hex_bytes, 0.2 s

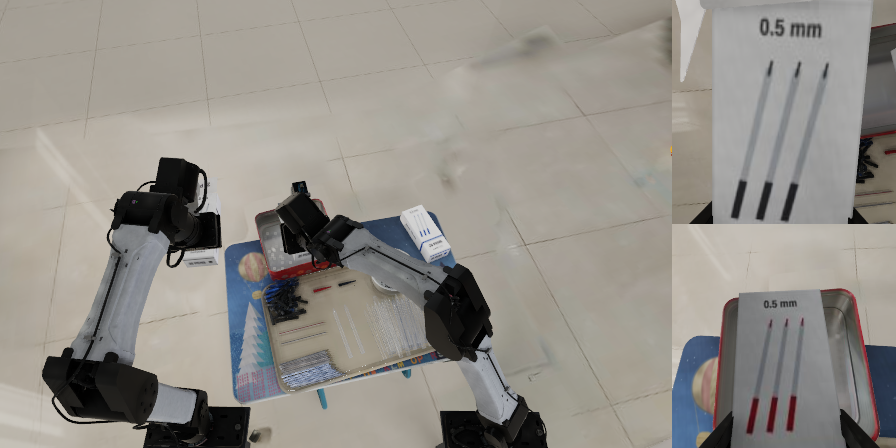R -85 813 527, -27 74 61, 95 11 29, 63. L -279 716 445, -6 92 38, 99 1 12, 62. Camera 966, 0 83 56, 100 0 0

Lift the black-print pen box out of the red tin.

81776F86F7D18247D2BFA8008008008007F47FDC7C
